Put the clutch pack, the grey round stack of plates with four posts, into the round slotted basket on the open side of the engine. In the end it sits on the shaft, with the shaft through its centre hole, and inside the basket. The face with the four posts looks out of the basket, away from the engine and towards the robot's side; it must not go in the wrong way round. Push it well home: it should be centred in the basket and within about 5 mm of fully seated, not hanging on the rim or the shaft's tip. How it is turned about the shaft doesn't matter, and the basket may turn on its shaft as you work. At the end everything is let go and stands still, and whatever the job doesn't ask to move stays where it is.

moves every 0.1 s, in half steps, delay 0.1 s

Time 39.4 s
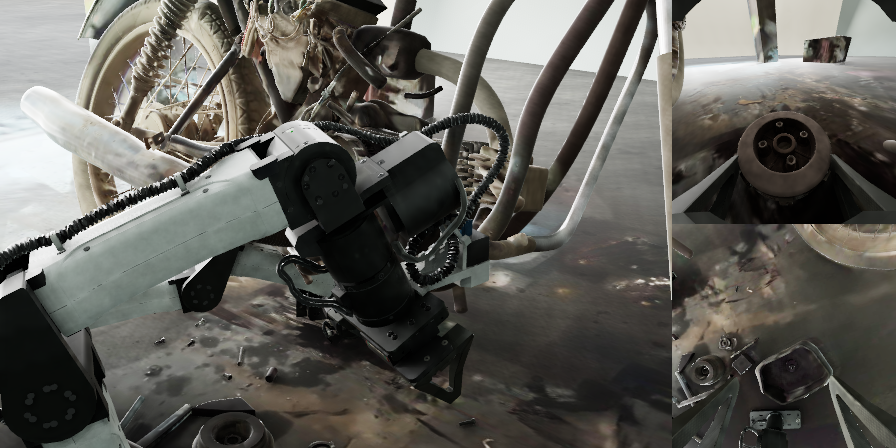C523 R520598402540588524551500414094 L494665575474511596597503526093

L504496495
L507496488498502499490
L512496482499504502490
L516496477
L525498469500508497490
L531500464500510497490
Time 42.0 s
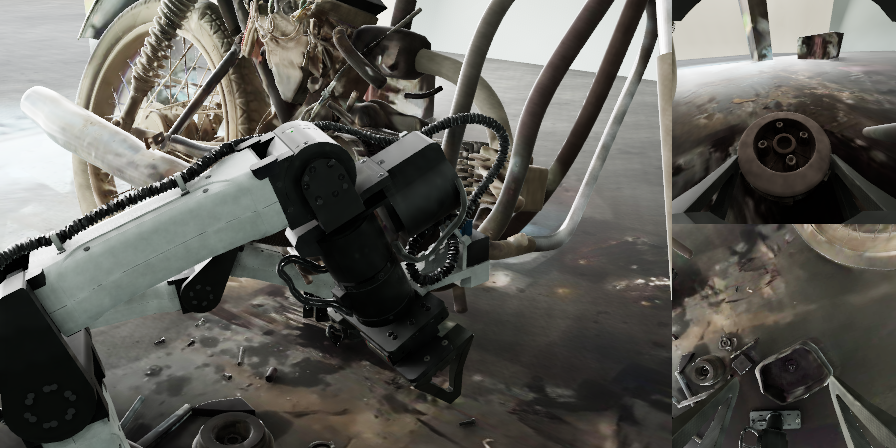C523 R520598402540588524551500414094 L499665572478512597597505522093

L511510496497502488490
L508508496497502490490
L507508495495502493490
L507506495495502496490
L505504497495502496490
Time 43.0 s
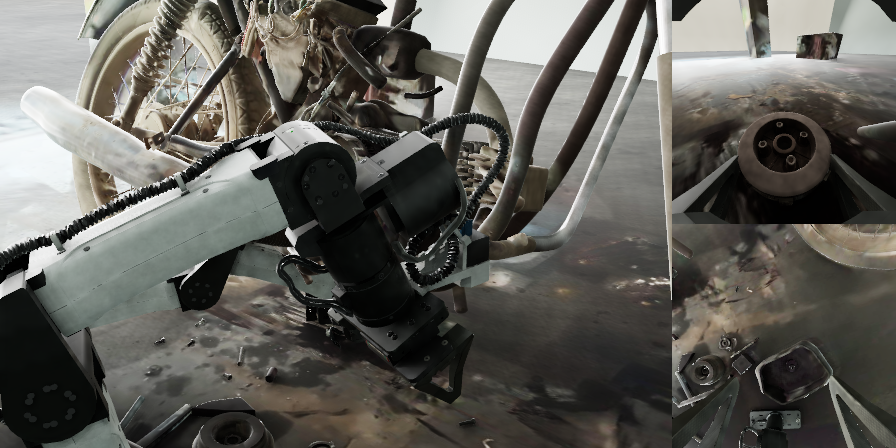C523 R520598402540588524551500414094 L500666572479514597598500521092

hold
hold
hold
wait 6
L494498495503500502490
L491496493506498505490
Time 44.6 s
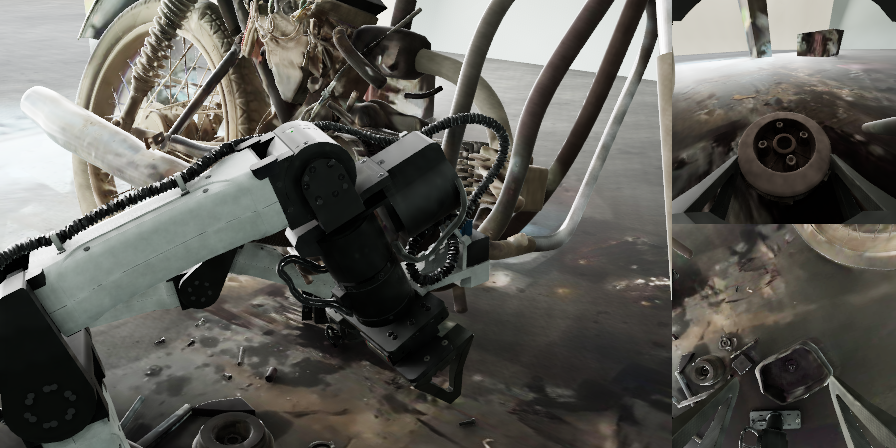C523 R520598402540588524551500414094 L498665570479515597598504521092

L504490483513502510490
L509492482511504509490
L515492481512504507490
L518494484512506507490
L517494485512504507490
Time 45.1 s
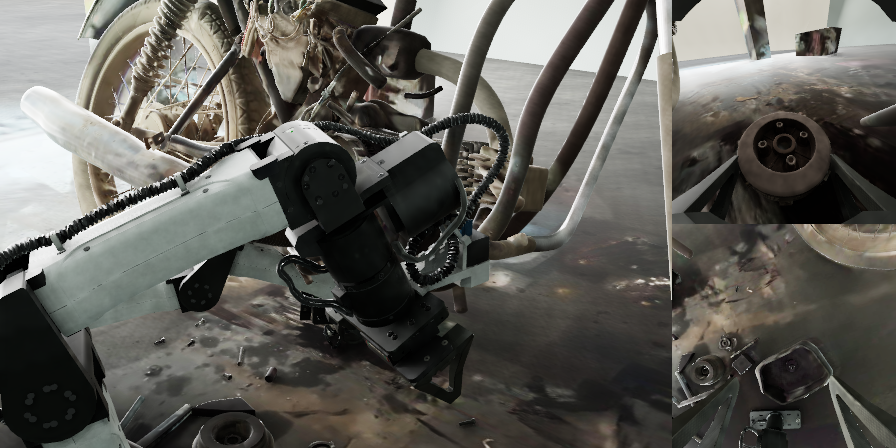C523 R520598402540588524551500414094 L498665568479515597598508520092

L521492483511506512490
L525492482512508514490
L525492482512508514490
L531490481510508516490
L535490479512510517490
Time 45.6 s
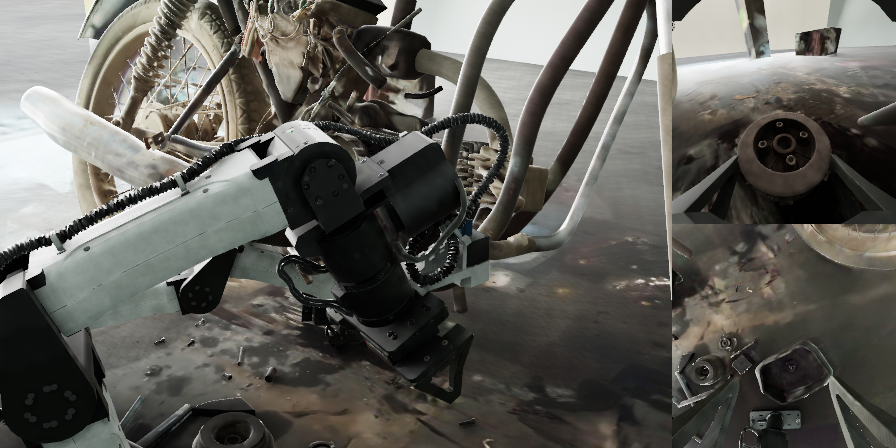C523 R520598402540588524551500414094 L499665568480516597598505519092

L536490480512510520490
L500500500500500500490
L500500500500500500490
hold
L500496500
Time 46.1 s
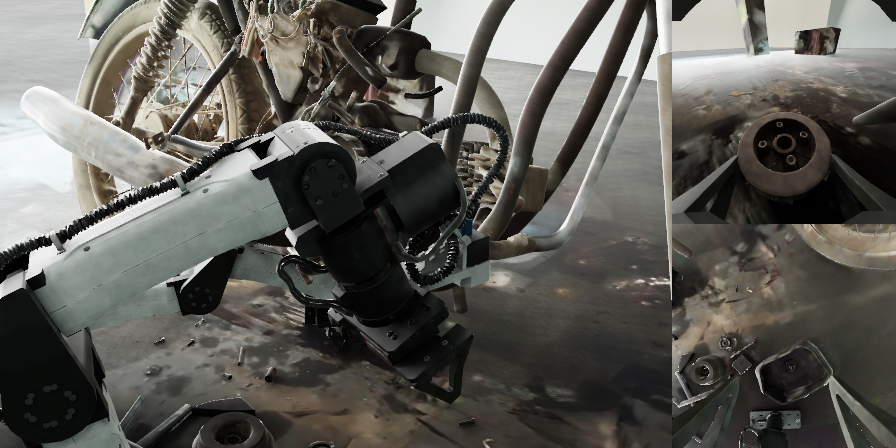C523 R520598402540588524551500414094 L500666568481517597598503519092

L499496502
L499496502
L499494502505500504490
L497492500508500506490
L496488502508500509490
L494486501511500512490
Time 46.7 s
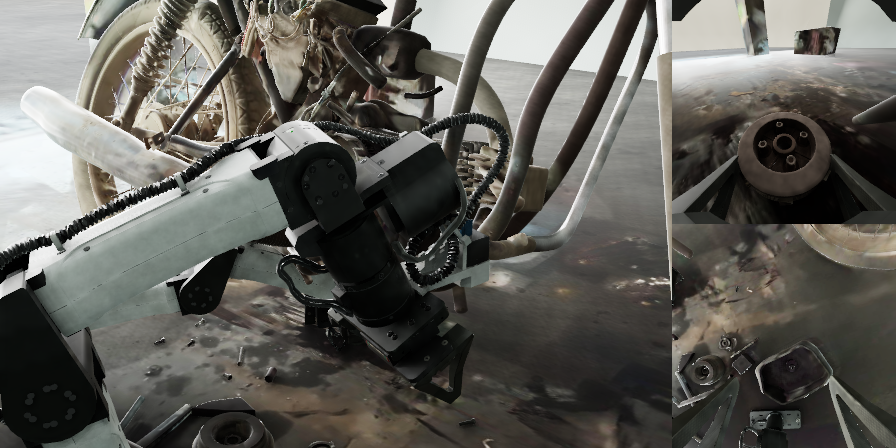C523 R520598402540588524551500414094 L500666568481516597598503519092

L494486501513500513490
L493484502516500515490
L493486502513500513490
L493488502511498512490
L495490503510498510490
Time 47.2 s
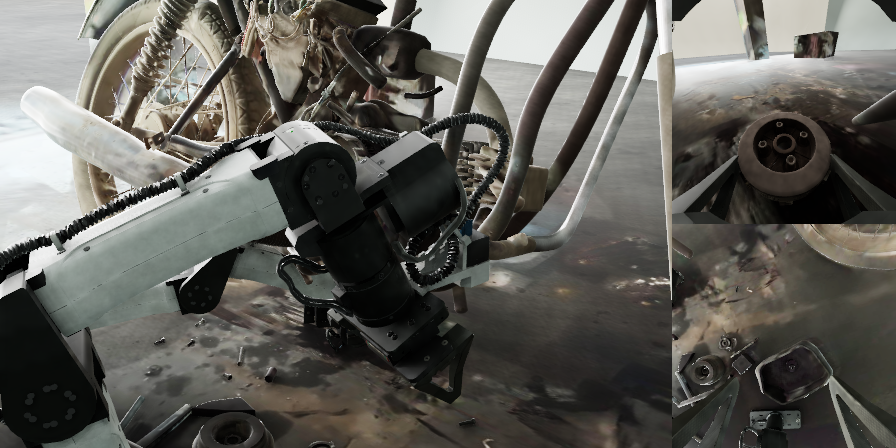C523 R520598402540588524551500414094 L500665567481513597598505518092

L496490505511498509490
L496490505511498509490
L501492506512498504490
L499492507512498502490
L497492508512498504490
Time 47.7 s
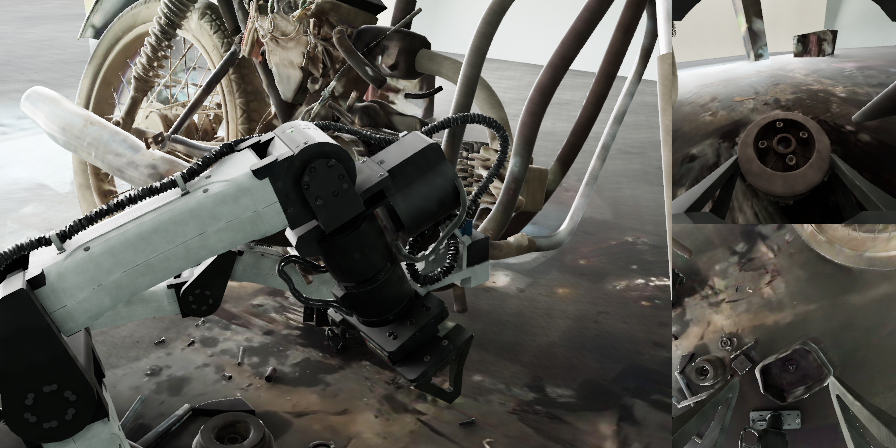C523 R520598402540588524551500414094 L500665566481514597598508518092

L494492508512498504490
L495492506512498504490
L496490505512500504490
L498490503512500504490
L498490503512500504490
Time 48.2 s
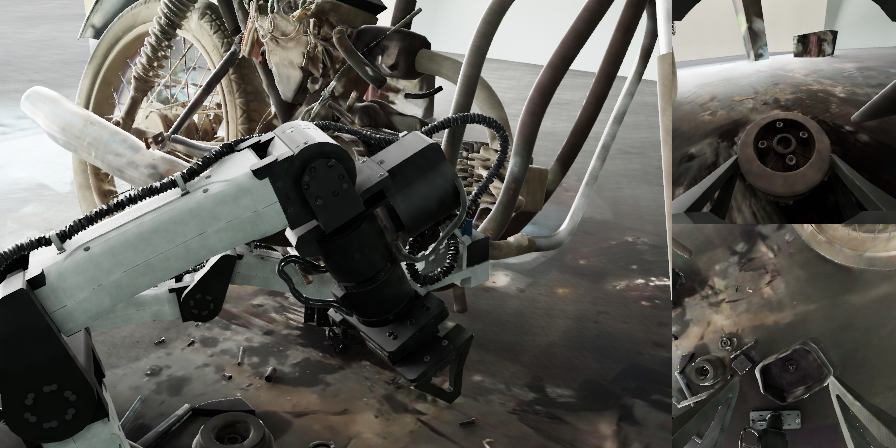C523 R520598402540588524551500414094 L500665566481514597598508518092

L497490500512500504490
L501492498512500504490
L504494495512502504490
L507494495512502504490
L507494495511502506490
L507494495512502507490
L509494492512504507490
L512494492511504509490
L515494491511504509490
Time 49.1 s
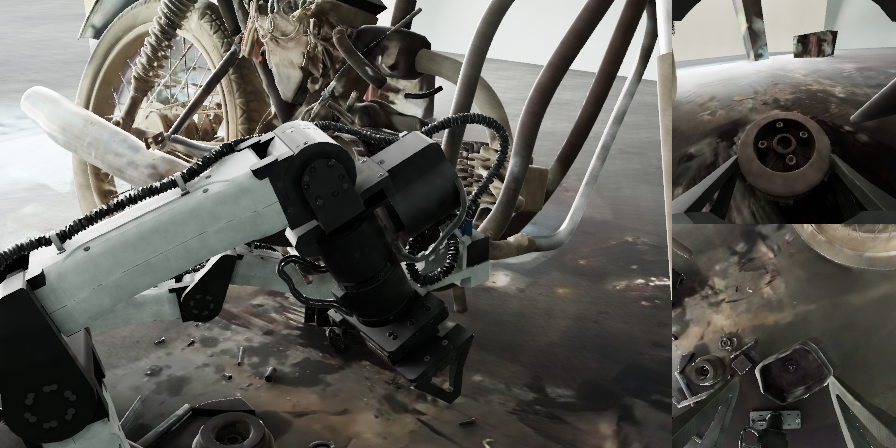C523 R520598402540588524551500414094 L500665566481514597598507518092

L516494490510504510490
L516494490510504510490
L517494488510504510490
L517494488510504513490
L519494489509504515490
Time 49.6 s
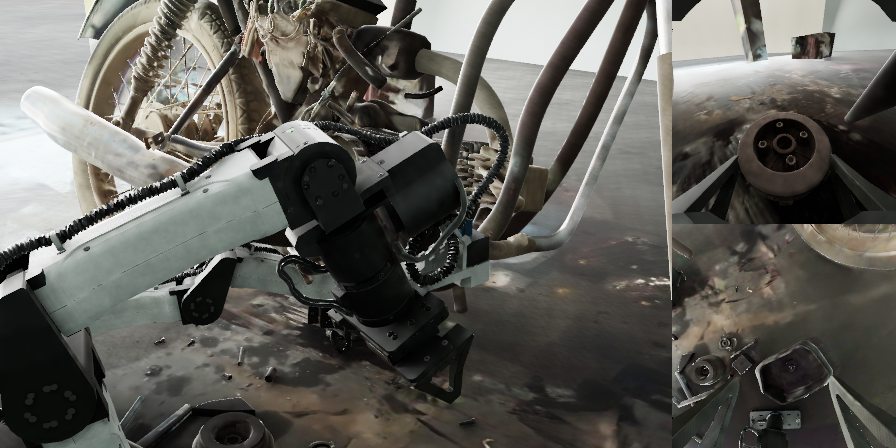C523 R520598402540588524551500414094 L502665566482513598598506517092

L519492489509504515490
L517492491508504516490
L517492491508504516490
L517492491506504518490
L517492491505504519490
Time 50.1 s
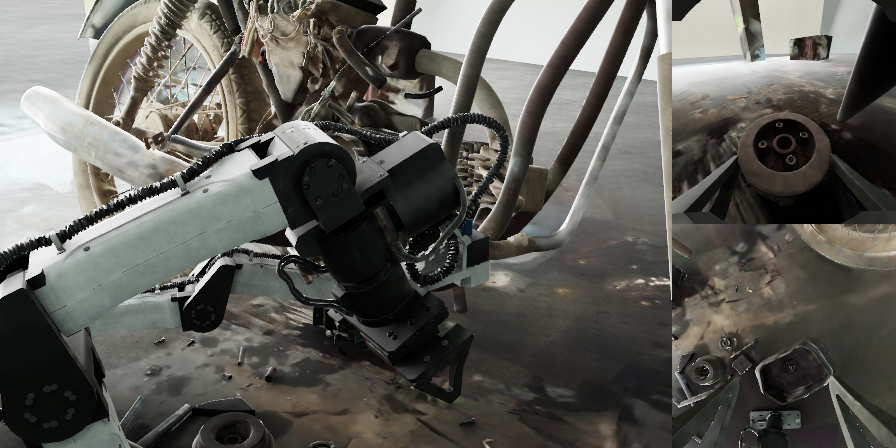C523 R520598402540588524551500414094 L505665566484512598599504516092

L516492492505504519490
L500500500500500500490
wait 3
L505502497502502501490
L509502495503502502490
L513502493505504504490
L517502491505504507490
L523502487505506509490
L528500487504508511490
L534500486503508512490
L540498486503510515490
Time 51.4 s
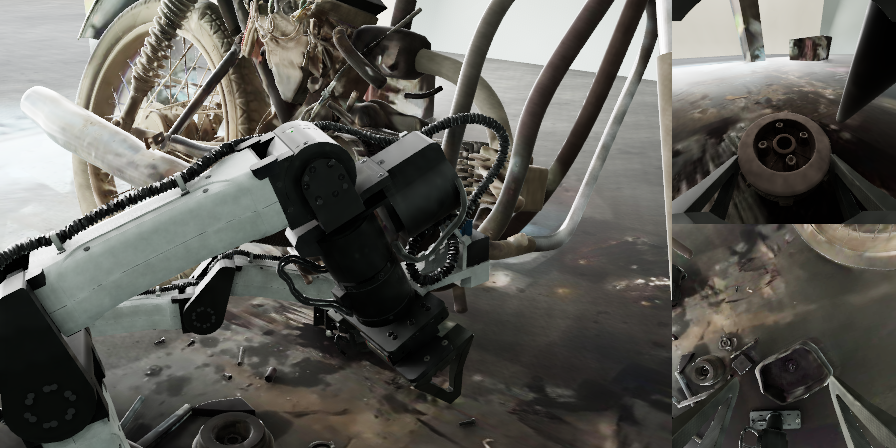C523 R520598402540588524551500414094 L505665566484512598599503516092

L500500500500500500490
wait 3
L502502494
L502502491499502502490
L502502488
L503502487498504503490
L502502484
L502502481498504503490
L504502483496504502490
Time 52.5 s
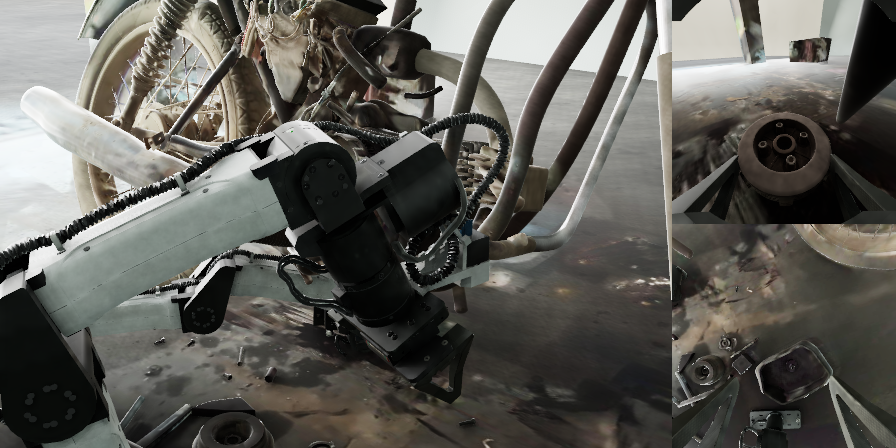C523 R520598402540588524551500414094 L505664565484510598599504516092

L505504484496504502490
L505504484494504501490
L505504484493504502490
L505504484493504502490
L507504485494504501490
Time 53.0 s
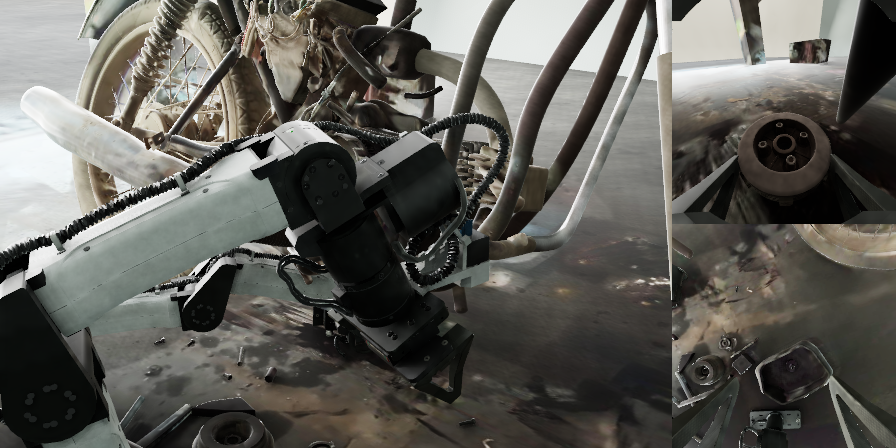C523 R520598402540588524551500414094 L504664565484509598599505516092

L504506488494504501490
L505506491494504501490
L504506495493502499490
L503506500493502499490
L503508502493502499490
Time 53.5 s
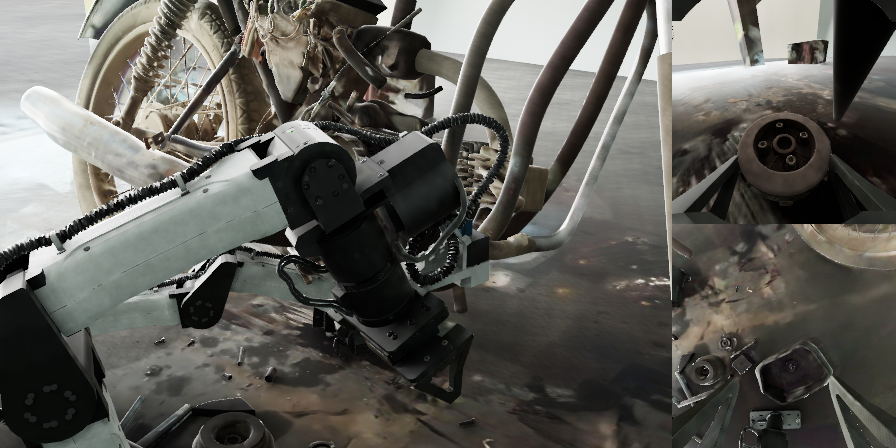C523 R520598402540588524551500414094 L505664563485509598599505514092

L502508504493502499490
L502506504493502499490
L503506502493500499490
L502506504493500499490
L500506503
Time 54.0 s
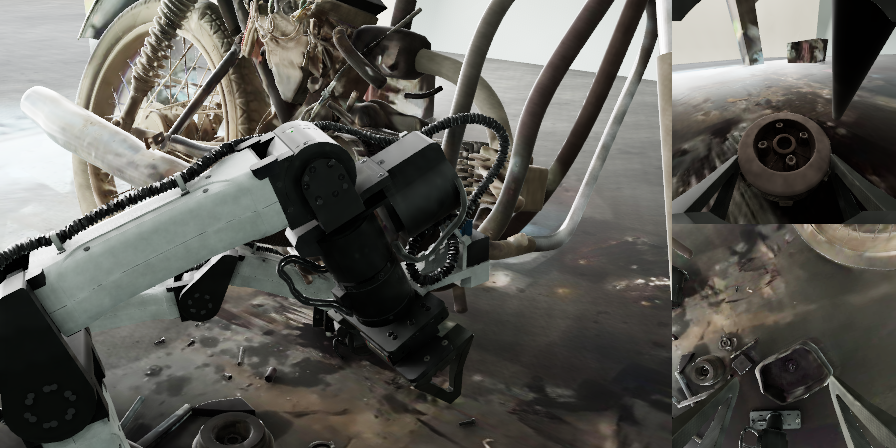C523 R520598402540588524551500414094 L505664563486512598599506513092

L500504503
L498502503
L498500503507498498490
L496500505508498496490
L496500505508498496490
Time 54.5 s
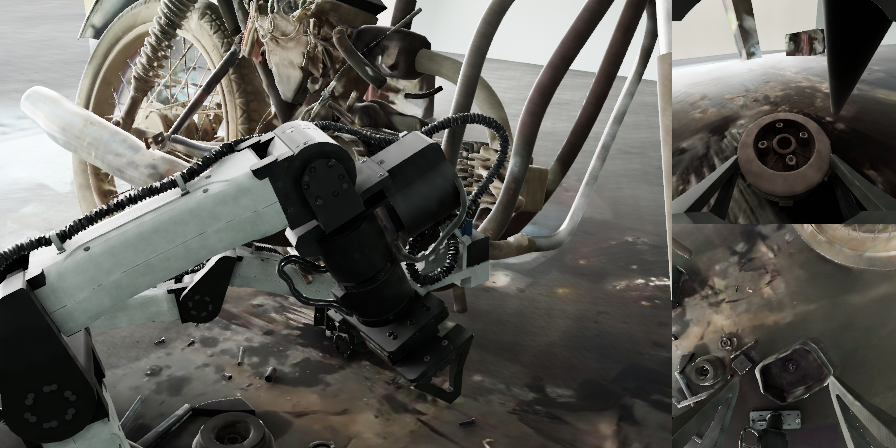C523 R520598402540588524551500414094 L506665563486515598599508513092

L496500505508498496490
L500500503507498498490
L504502501507500501490
L510500500506502502490
L513500500506502502490
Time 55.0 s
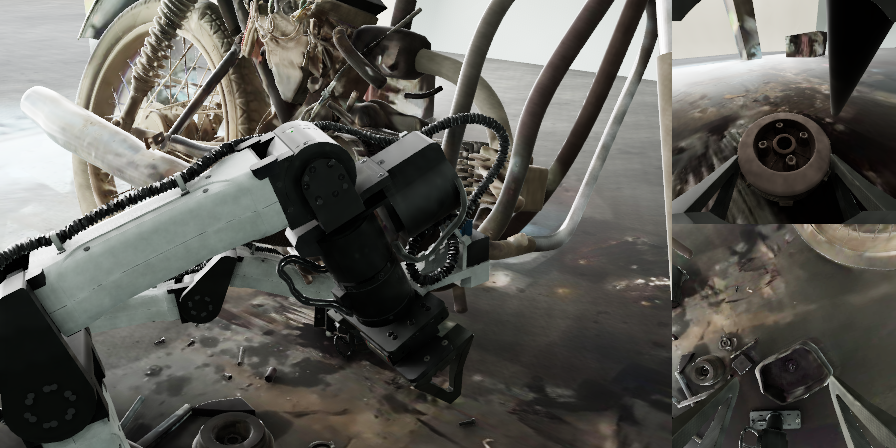C523 R520598402540588524551500414094 L506665563487514598599505513092

L516500500505502504490
L518500499503504505490
L520498498505504507490
L522500497502504507490
L524500496502504507490
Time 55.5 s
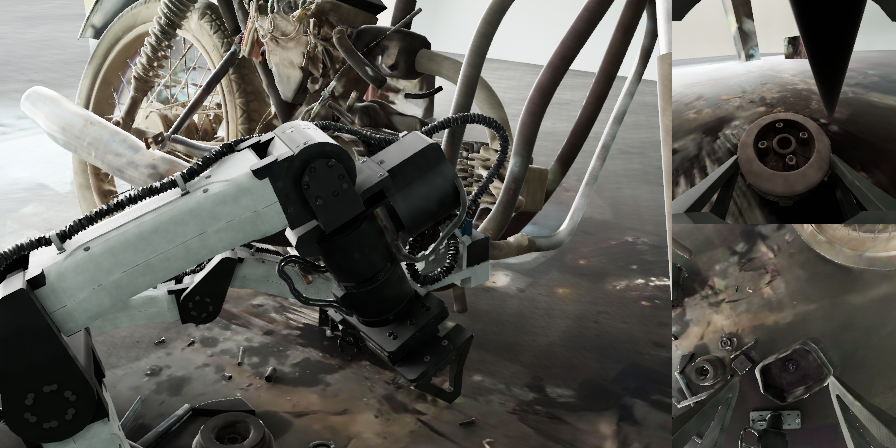C523 R520598402540588524551500414094 L508665563488513598599506512092

L525500494503506505490
L525500492501506506490
L526500490501506506490
L526502490500506503490
L529504490500508503490
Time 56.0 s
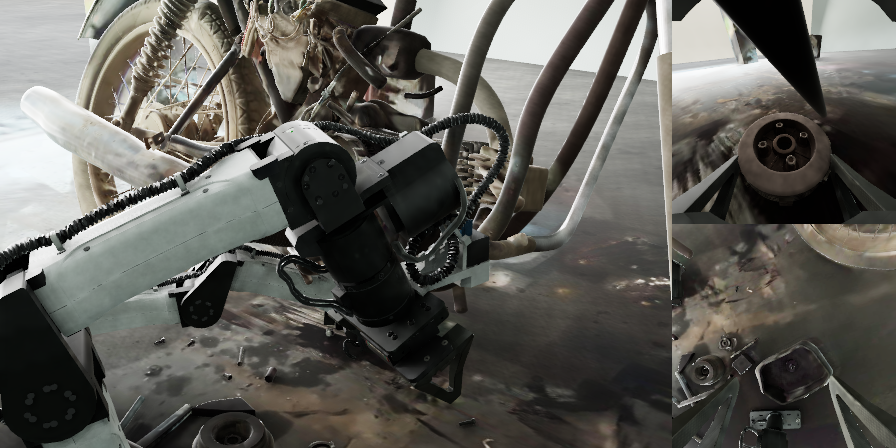C523 R520598402540588524551500414094 L512664563489512599599508510092

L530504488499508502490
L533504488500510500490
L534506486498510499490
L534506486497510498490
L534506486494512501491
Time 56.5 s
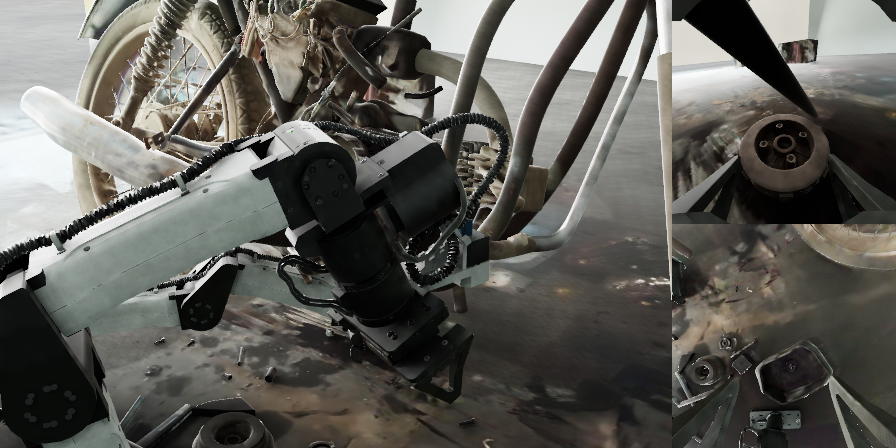C523 R520598402540588524551500414094 L515663562491508599599507509082

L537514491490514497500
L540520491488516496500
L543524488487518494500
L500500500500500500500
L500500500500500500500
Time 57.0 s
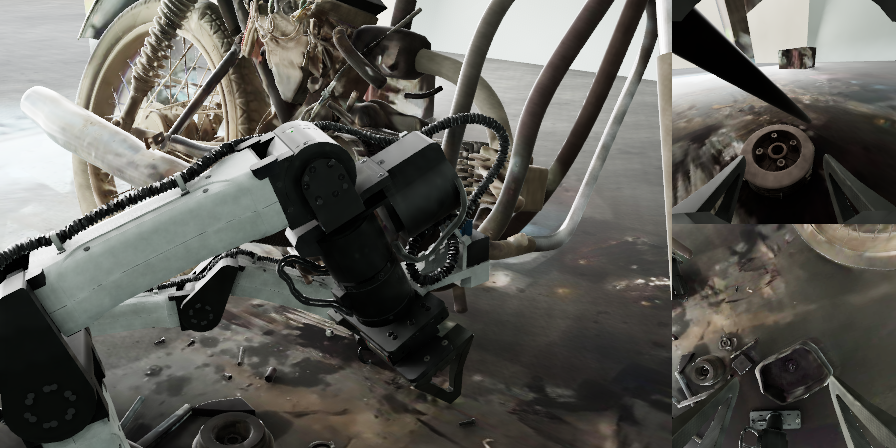C523 R520598402540588524551500414094 L517661561491505599599505509081

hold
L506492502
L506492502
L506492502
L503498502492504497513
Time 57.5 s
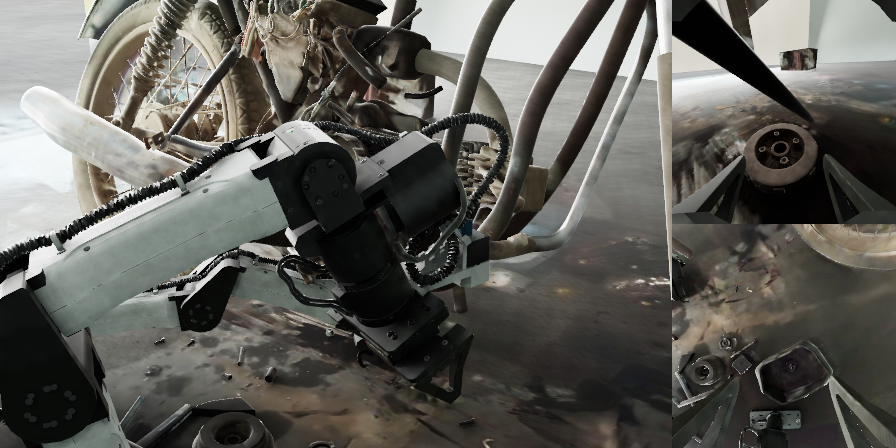C523 R520598402540588524551500414094 L516662561490504599599507510081

L502502504489506494513
L499506504485506493508
L501510506481508492500
L502512504476510491500
L505516504472510490500
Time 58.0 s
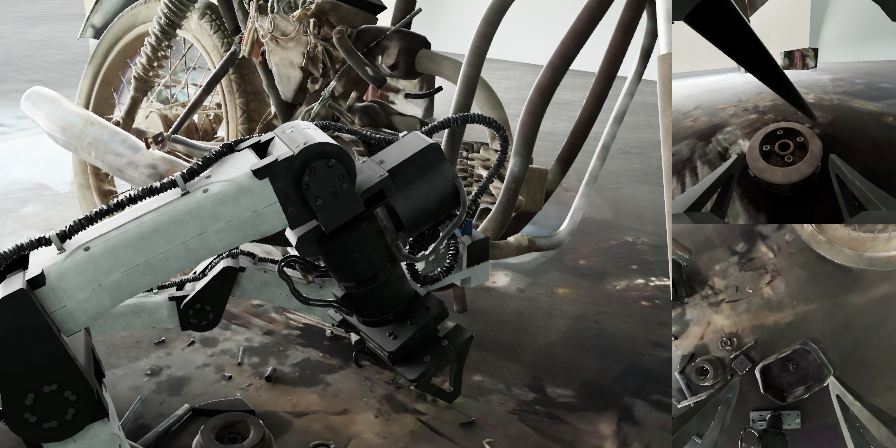C523 R520598402540588524551500414094 L514662561489504599599506511093

L508524503469512491500
L512526504467512489500
L512538504467512494500
L512540504468512495500
L512540504471512495500
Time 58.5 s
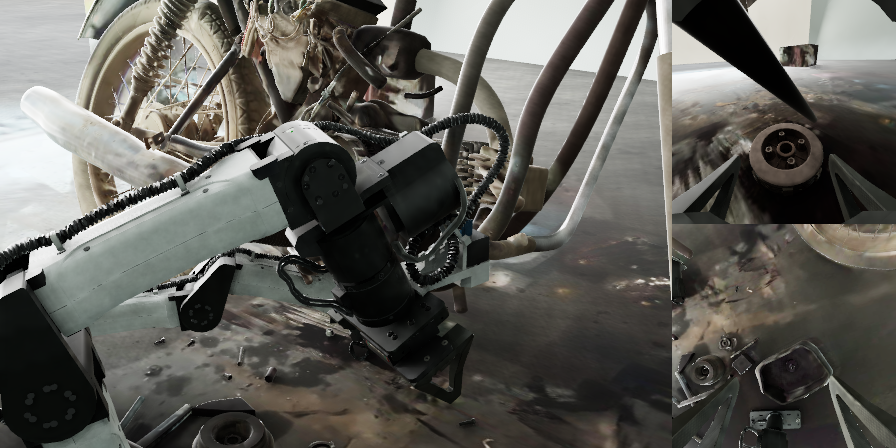C523 R520598402540588524551500414094 L514660561491509599600503509093

L510544503471510498500
L510542503474510497500
L510534503475510496500
L512534504477510497500
L512530502477508497500
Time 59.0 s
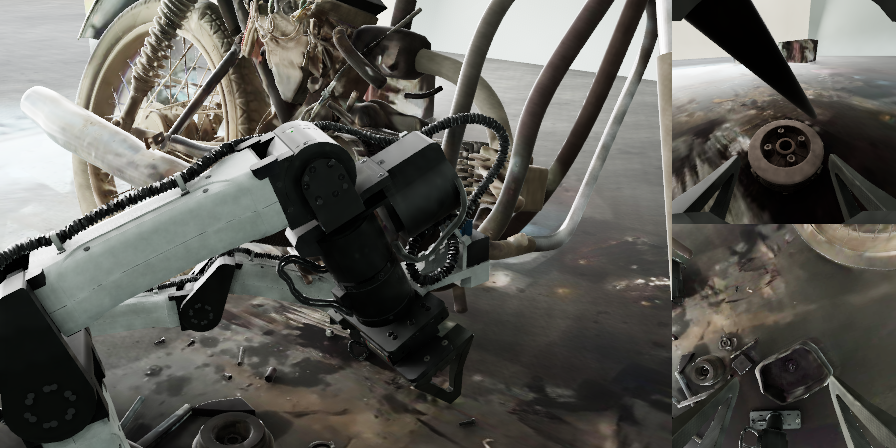C523 R520598402540588524551500414094 L513664561491513599600506508093

L514514501481508492500
L516506500484508495500
L512508497488506496500
L508504496492504497500
L505498497
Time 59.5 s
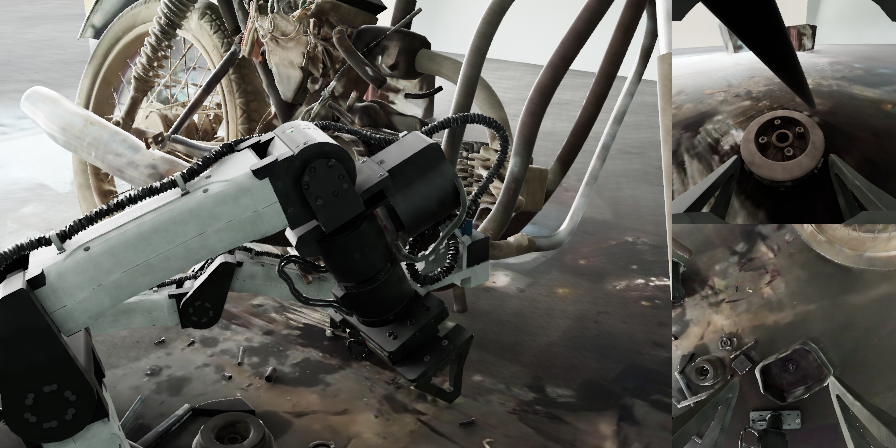C523 R520598402540588524551500414094 L515667561495521598600503505093

L504496498
L501494498
L501494498
L501494498
L500494500
L500494500
L500494500
L500494500
L499496502
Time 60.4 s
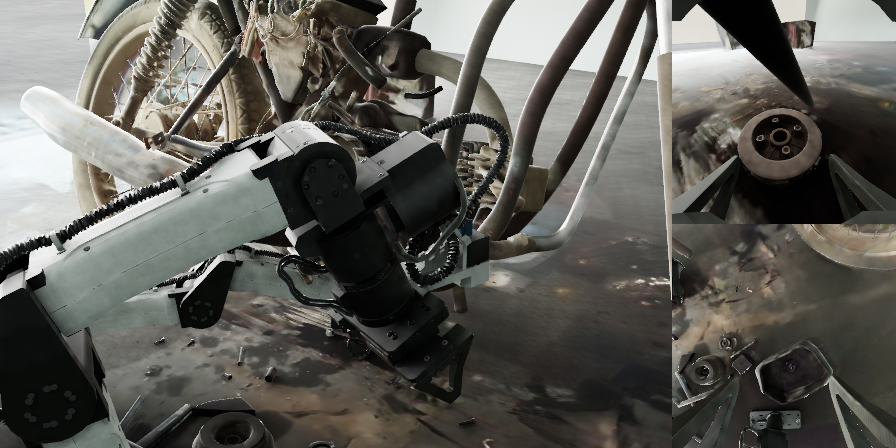C523 R520598402540588524551500414094 L515666561495522598600502504093

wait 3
L494502501503498502500
L492506504505498504500
L489506507505498504500
L488508511506496505500
L492506514506496502500
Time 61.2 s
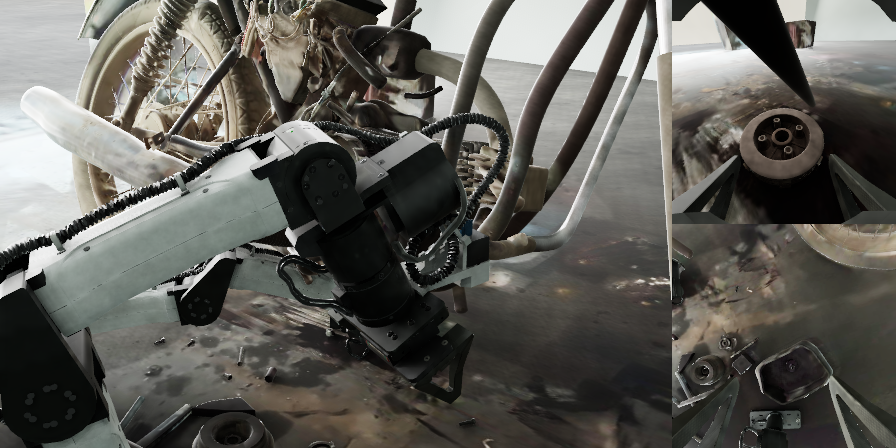C523 R520598402540588524551500414094 L514666561495521598600503505093

L493506518506496502500
L493508518505496504500
L495510516505496504500
L494510511
L497510508
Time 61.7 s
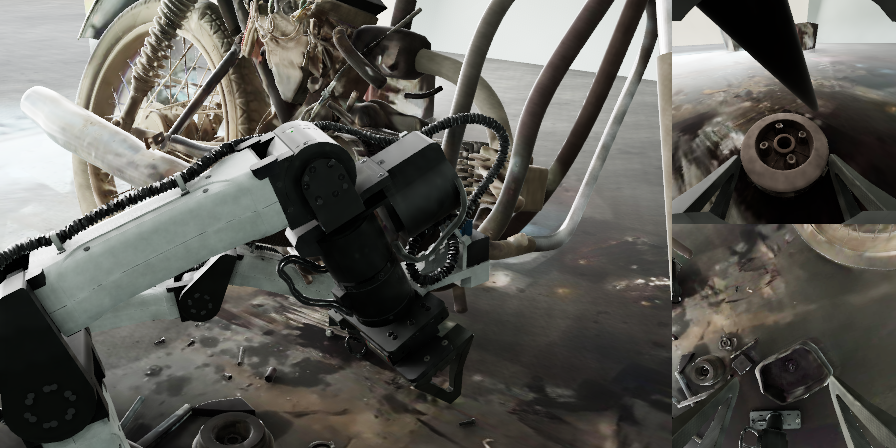C523 R520598402540588524551500414094 L514666564494520598600503506093

L496512505
L496512505
L496512505
L496512505
L496512505
L496514505
L496514505
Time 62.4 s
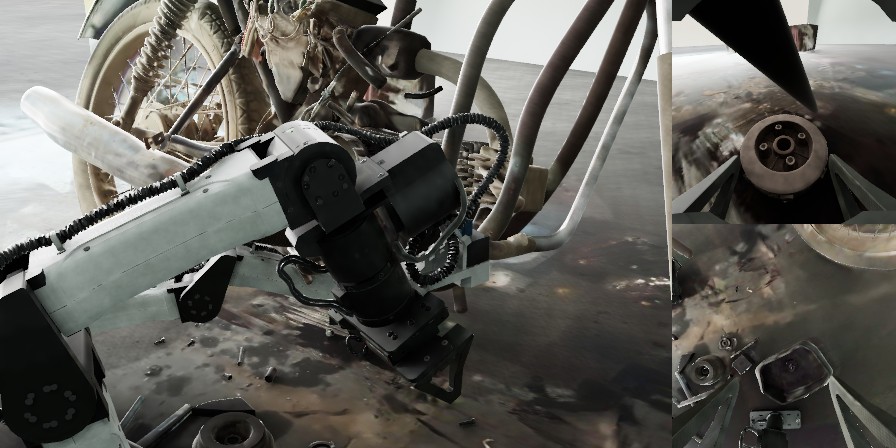C523 R520598402540588524551500414094 L514665564493519598600503506093

L496514505
L498516503
L499516502
L499514502
L500512500
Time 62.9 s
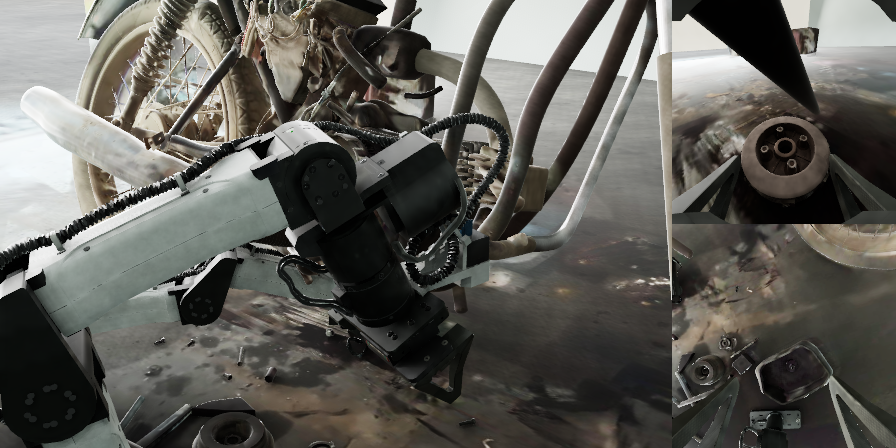C523 R520598402540588524551500414094 L514665564492517598600504507093

L500512497
L500512497
L500512497
L500512497
L500510497
L500510497
L501508498
L501506498
L501506498
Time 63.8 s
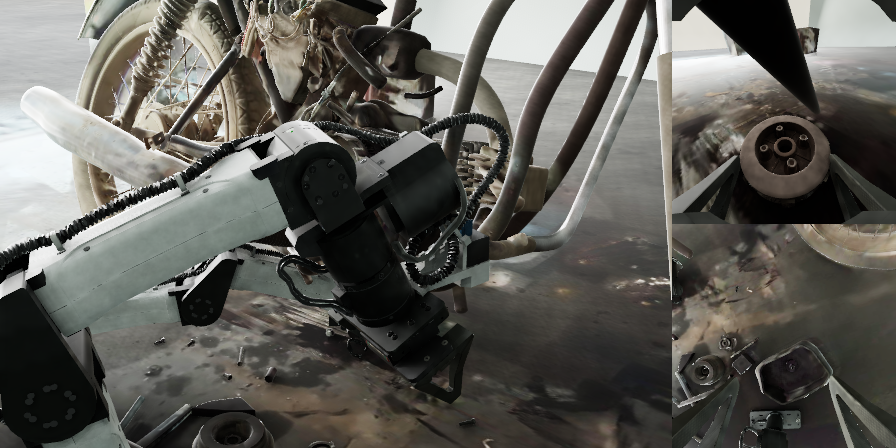C523 R520598402540588524551500414094 L514666564492517598600503507093

L500506497
L500504497
L500508497493504502500
L501510496490504503500
L501512496488506503500
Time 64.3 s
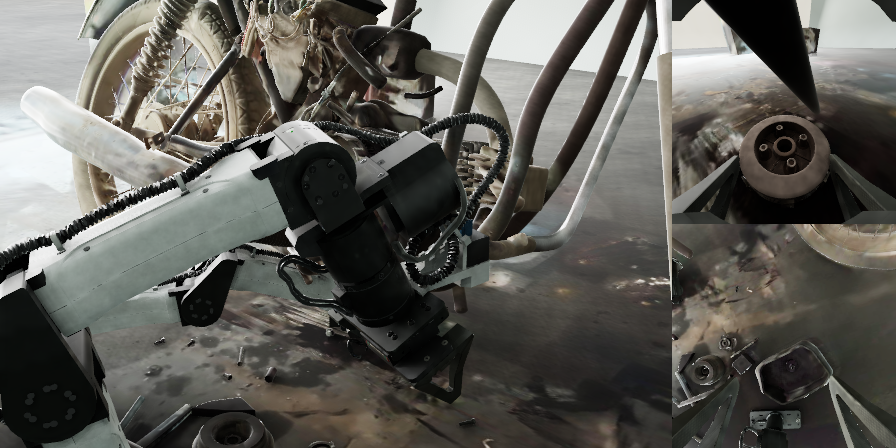C523 R520598402540588524551500414094 L514666564492518598600501508093

L501512496485506506500
L501512496485506506500
L499510494487506507500
L499508494488506506500
L499508494489506507500
